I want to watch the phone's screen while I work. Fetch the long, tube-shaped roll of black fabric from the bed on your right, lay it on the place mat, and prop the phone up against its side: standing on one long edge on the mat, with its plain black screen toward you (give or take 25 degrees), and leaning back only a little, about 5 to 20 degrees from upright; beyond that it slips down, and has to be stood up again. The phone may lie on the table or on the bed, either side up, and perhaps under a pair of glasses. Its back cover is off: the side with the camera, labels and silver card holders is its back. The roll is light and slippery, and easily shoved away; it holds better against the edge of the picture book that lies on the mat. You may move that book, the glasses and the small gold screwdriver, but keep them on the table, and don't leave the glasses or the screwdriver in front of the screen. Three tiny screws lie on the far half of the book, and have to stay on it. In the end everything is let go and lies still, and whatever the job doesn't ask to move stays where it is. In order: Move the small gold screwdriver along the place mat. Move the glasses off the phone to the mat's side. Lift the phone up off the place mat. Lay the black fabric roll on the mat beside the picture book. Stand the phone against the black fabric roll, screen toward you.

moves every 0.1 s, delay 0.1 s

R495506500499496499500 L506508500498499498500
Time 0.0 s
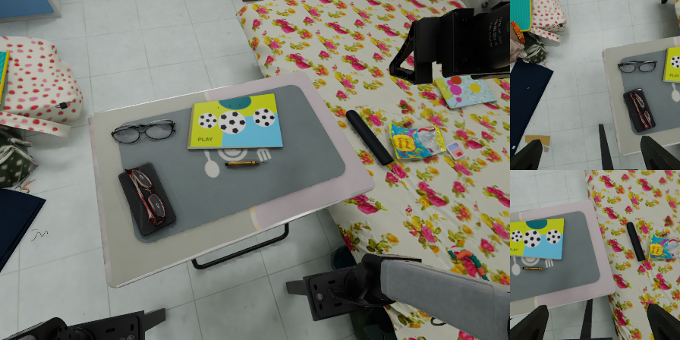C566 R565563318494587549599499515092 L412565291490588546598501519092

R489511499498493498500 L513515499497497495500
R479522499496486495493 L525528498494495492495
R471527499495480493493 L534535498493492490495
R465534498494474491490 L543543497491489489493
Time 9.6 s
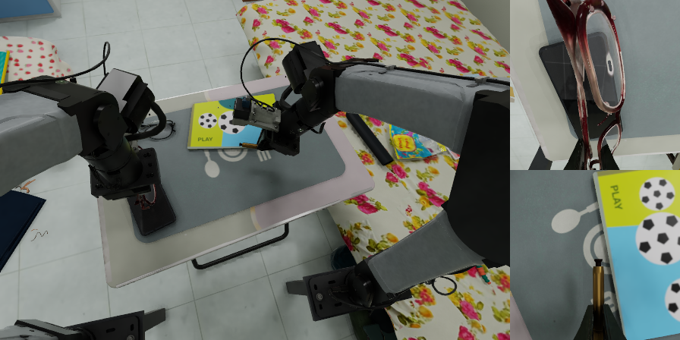C566 R520627323453588505517503598010 L455624292500600499598500518015

R564493539503528501500 L481496533501549500500
R563496539503529500500 L480497533501550500500
R554504535503526500500 L480497533501551500500
R545512531502523500500 L480497533501551500500
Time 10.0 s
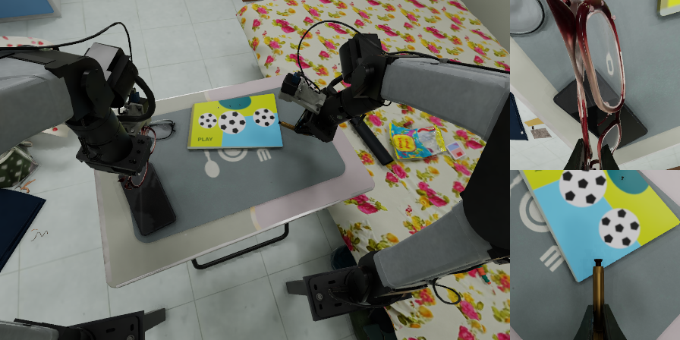C566 R541627335457587521547502589010 L449623302500600498596500471015

R531522520500516500500 L480499532501550499500
R521527512499512500500 L481500532501550499500
R511525503499507500500 L483505528500549499500
R506525495497505500500 L485510525500549499500
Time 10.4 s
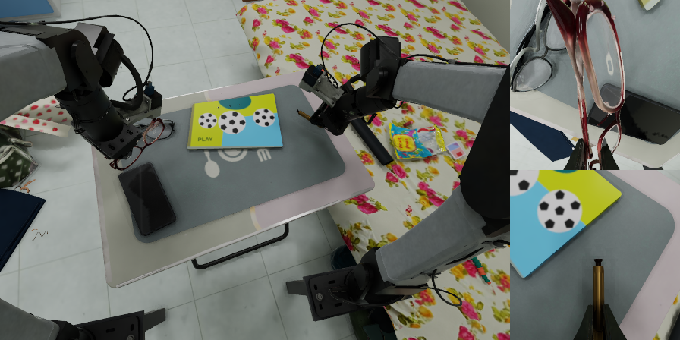C566 R549632343460587530558499581010 L444624311499600499572500430015

R504522490496503500500 L488517519500543499500
R504519491497503500500 L490522515500538499500
R504514492498502500500 L493523513501528499500
R504511491497502500500 L494525508500520499500
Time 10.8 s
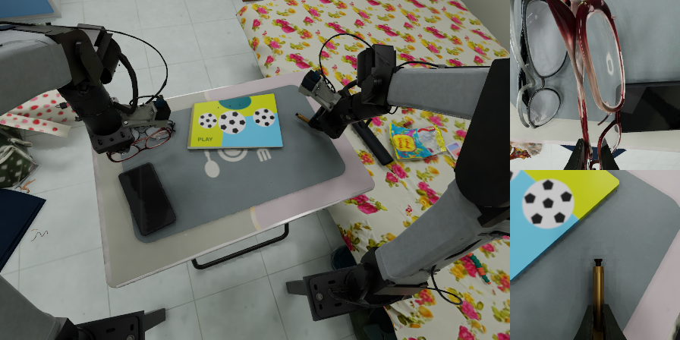C566 R549636343460587530559500581010 L441630316499600499540500408015

R504509492497502500500 L495524502499512499500
R504509492 L495524496497506499500
R504508492 L496520495497503499500
R503508492 L496516496497501499500
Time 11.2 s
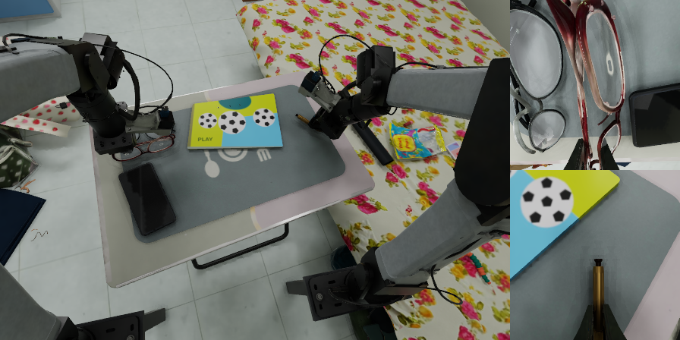C566 R549637342460587529559500581010 L441636317499600500530501405015

R503507493 L496512497
R502504496 L496510497
R501502499 L496508497
L496508497
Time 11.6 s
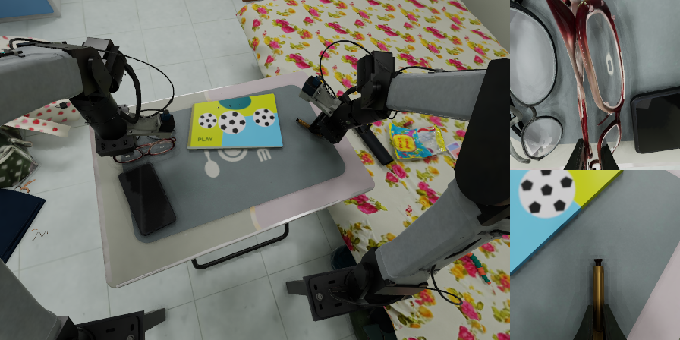C566 R550638341460587528560502580010 L441637317499600500529500404015

L496508497
L497507497
L500504498
hold
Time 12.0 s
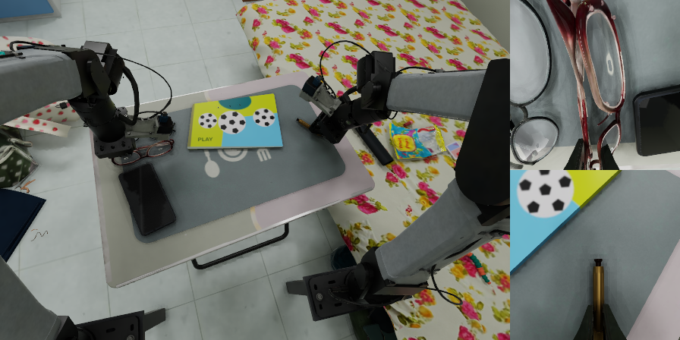C566 R550638341460587528560502580010 L440638317499600498530499405015

hold
hold
R500500500500500500527 L502500500500500499530
R500500500500500500527 L501500500500500499530
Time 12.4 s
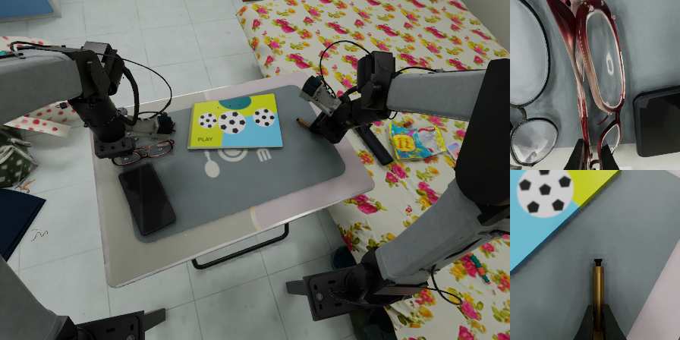C566 R550638341460587528560502580021 L440638317499600498530498405028

R500500500500500500515 L501500500500500499516
hold
hold
hold
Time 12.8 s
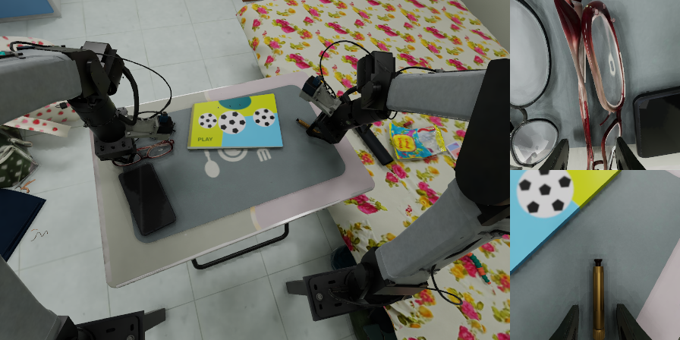C566 R550638341460587528560502580036 L440639317500600498530498405044

R500493500 L500493500
R500486500 L500486500
R506474502 L500475501501499500514
R511460509502502499500 L500463506503498501514
R527450524505504497505 L501455510506493501528
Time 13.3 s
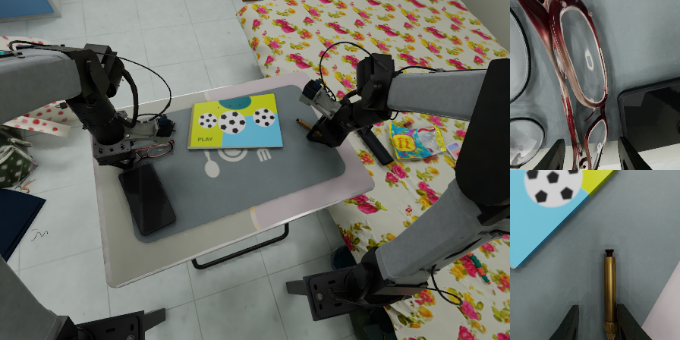C566 R551638337461590521562509578036 L440637313500600491530492405057

R539445533507505495505 L502452512508488501522
R557457537505507493508 L504458508509479502524
R567470537503508492506 L506466505509473502515
R570494535500509492508 L507474500508467502507
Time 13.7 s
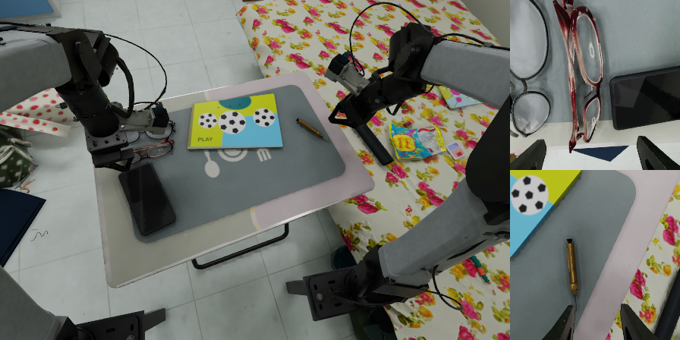C566 R567624347467591527570505571046 L440629313500600494544494410091

R568511531497509491506 L509480495506464502500
R561527527495508492509 L512485490504463501500
R557536525495508491506 L512488490504462501500
R553547522494508492508 L511488491505461502500
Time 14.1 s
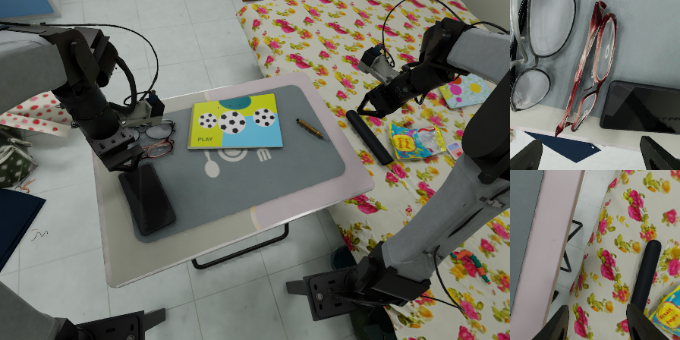C566 R588634355476594523579505561057 L442628310500600494571495430092

R551552522494509492506 L511487492505460502500
R551555524495510491509 L511487492505460502500
R552555523495511491506 L511487492505460502500
R549550522495511492507 L511488491505460502500
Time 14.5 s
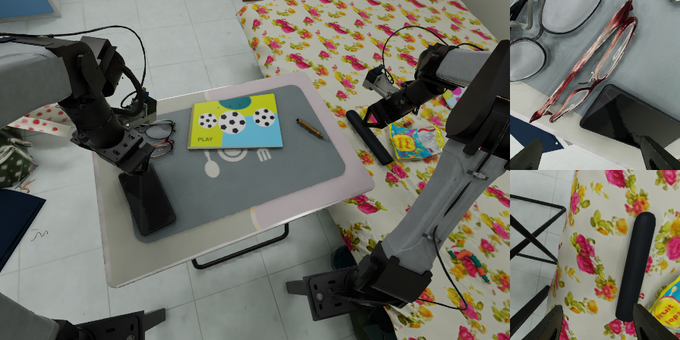C566 R603656360484597516585505553067 L445628306500600494592497460092

R546545521496510493505 L511488491505461502500
R537532518497508494505 L510488492505461502500
R528522513497506495500 L510488492505460502500
R517508509499504496500 L510489492505460502500
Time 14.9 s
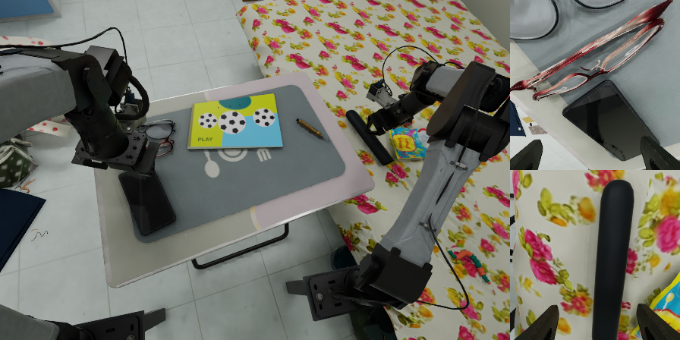C566 R615671364490599512590503544074 L447629301500600494600499496092

R511499508500502497500 L510489491505460502500
R507495506 L509489492505463502500
R506495506 L508489494505465502500
R505497503 L507489496505471502500
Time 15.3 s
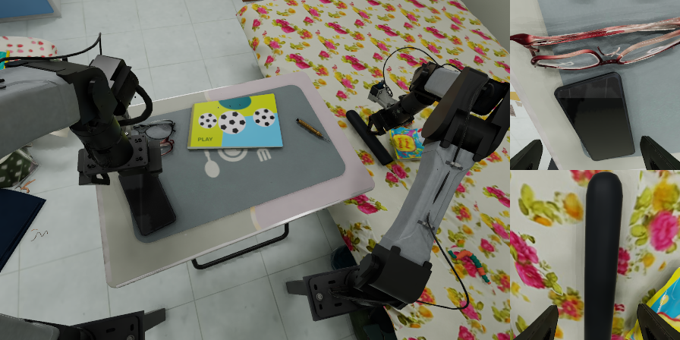C566 R616672365492599512590502543074 L450629298500600494595501531092

R504497503 L506490498505477502500
R504498502 L504489500505485502500
R503498502 L502489502505491501500
L502489502505495501500
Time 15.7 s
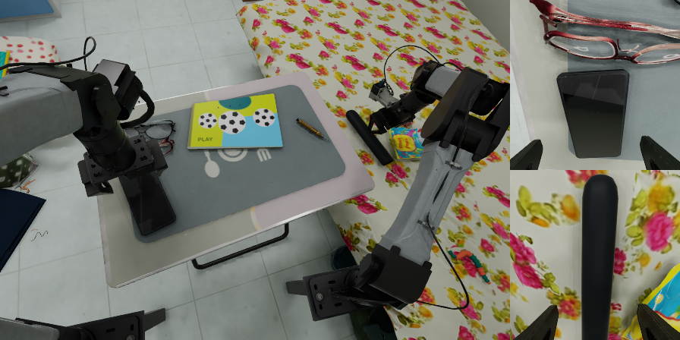C566 R617671366493599512590501543074 L451629296501600494588502547092

L502489502505497501500
L501489503505498502500
L501489503505498502500
L501491503504499502500
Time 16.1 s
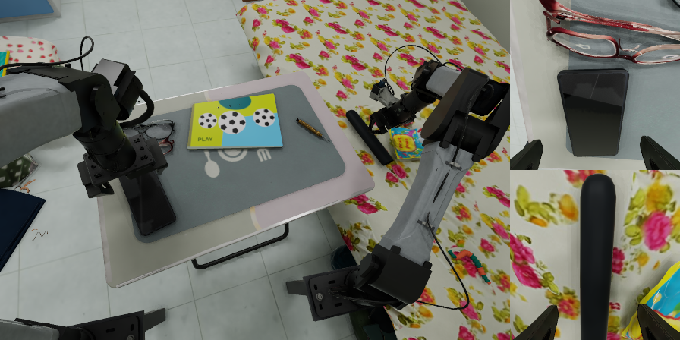C566 R618671366493599512590501543074 L452628296501600496587501549092

L499495502503499501500
L498498502
L498499501
L498500500
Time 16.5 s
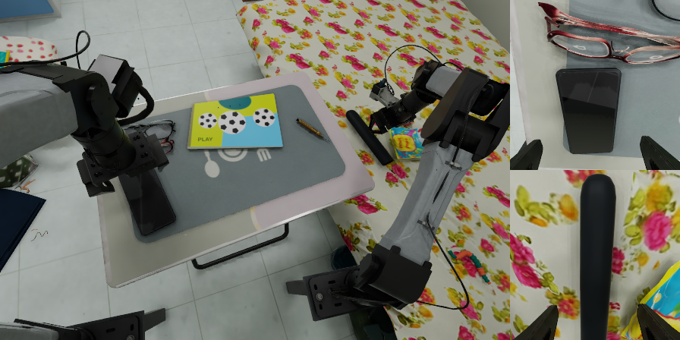C566 R618671366493599512590501543074 L452626297501600499587500549092

hold
hold
hold
hold
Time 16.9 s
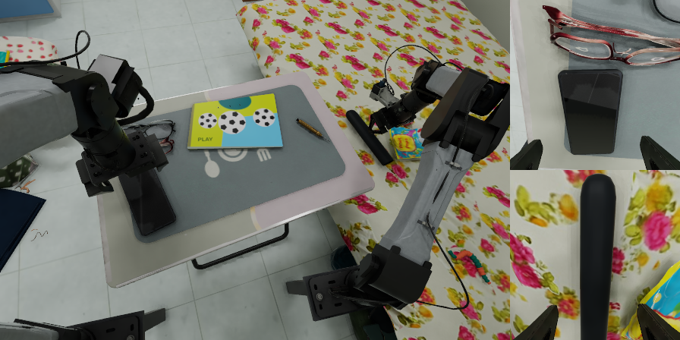C566 R618671366493599512590501543074 L451626297500600499587500550092

R499504501 L500504499
R498508501499501499500 L500508499
R497516502498502499500 L500515498499500501500
R496521503496503498500 L500520498
R496525504496503498500 L500523497
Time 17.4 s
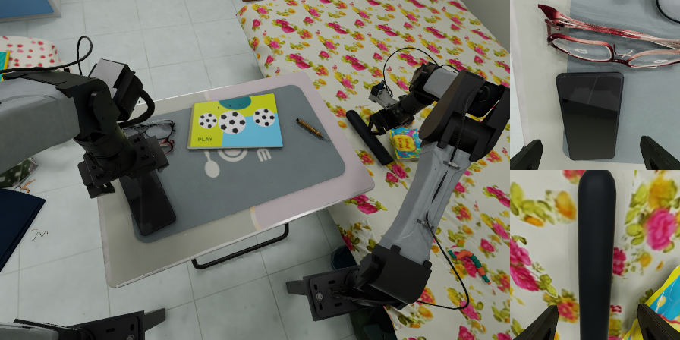C566 R618675366494599511591501541074 L451629297500600501587499549092

R495526504497502498500 L500525496497500501500
R493523505 L500524495496500501500
R493520505 L500522495495500501500
R494514505 L500520495496500501500
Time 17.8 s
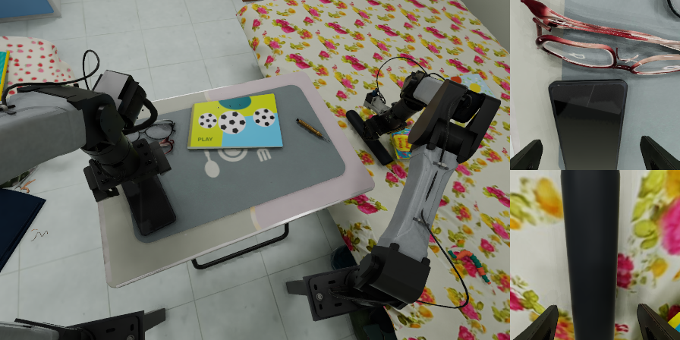C566 R618684366495600507592502538074 L451634297500600502587499549092

R495510506 L500519496496500501500
R496505506 L500518495496500501500
R496501507 L500517496496500501500
R496499507 L500515496496500501500
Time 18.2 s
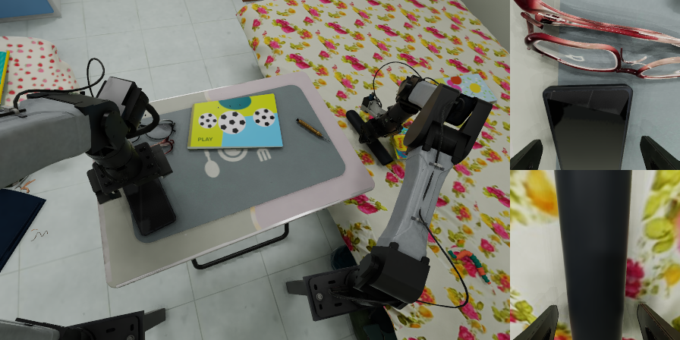C566 R618687365495600506592503538074 L452636297500600502587499549092

R496499507 L500514496496500501500
R496499507 L500513496495500501500
R496499507 L500512496495500501500
R496499505 L500511496496500500500
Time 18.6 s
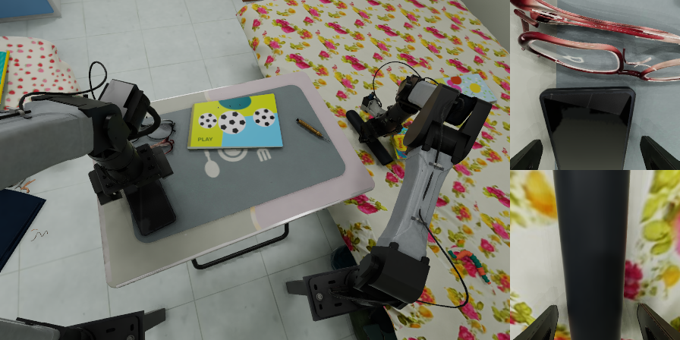C566 R617687366495600507592502539074 L451638297499600502587500549092

R498499503 L500509497497500500500
L500509497497500500500
L500508497497500500500
L500505498
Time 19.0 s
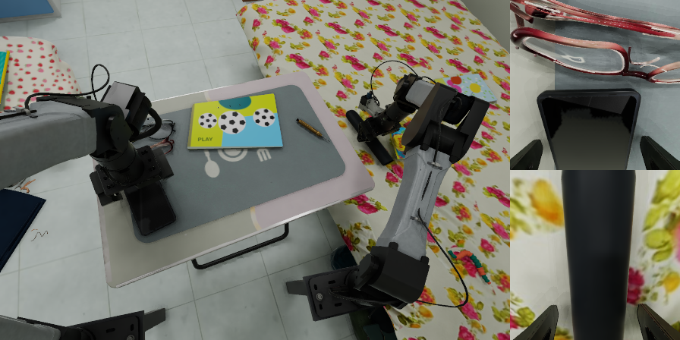C566 R617687367496600507592501539074 L451639297499600499587501549092

L500502499
hold
hold
R500500500500500500460 L501500500500500500460
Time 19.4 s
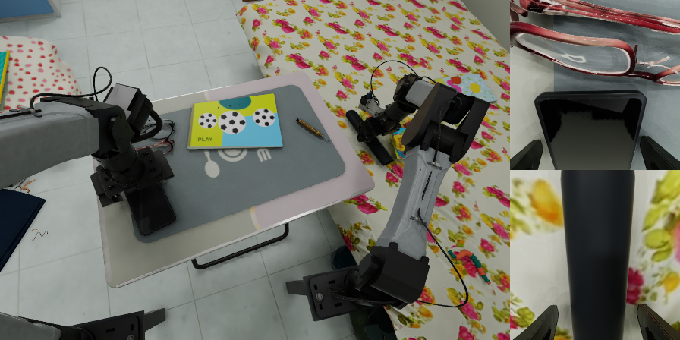C566 R617687367496600507592501539074 L451640296499600499587501549092

R500500500500500500460 L501500500500500500460
R500500500500500500460 L501500500500500500460
R500500500500500500460 L501500499500500500460
R500500500500500500461 L501500500500500500460
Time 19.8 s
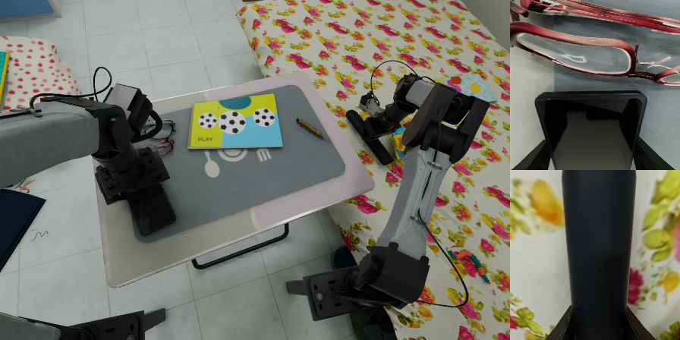C566 R617687367496600507592501539040 L451640296499600499587502549075

R500500500500500500461
R500500500500500500461
R500493500 L501494500
R500486500 L501487500
R498471499500499500490 L500476500502498498490
R496456498500498500490 L499465502505496497490
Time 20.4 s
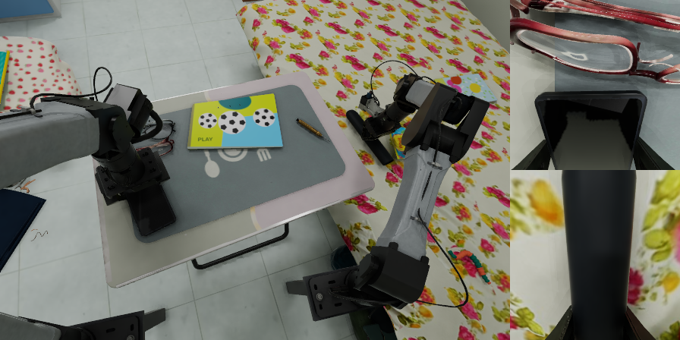C566 R617687367496600507592501539040 L451640295498600496587504549075

R490435497501494500490 L498456506512492493490
R486418501503491499490 L496451510518488491490
R478407501505485499490 L493455506522484487490
R472407498506481499490 L490464498522481485490
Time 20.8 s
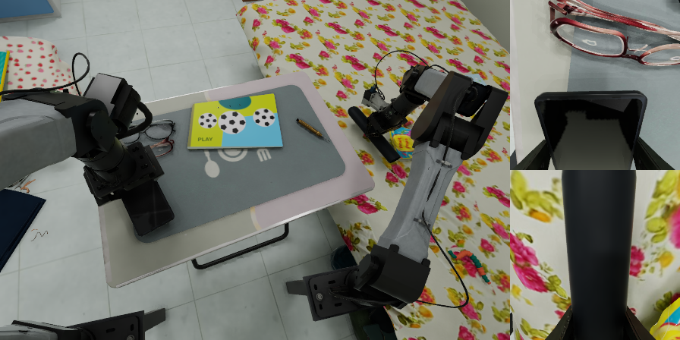C566 R613669364495600504590503544040 L450628295505599510582491556075

R467411492504479500490 L489470494522480483490
R465415488503478501490 L490470494522480482490
R463420486504478502490 L491469495524481482490
R461423485504477502490 L491468495525482482490
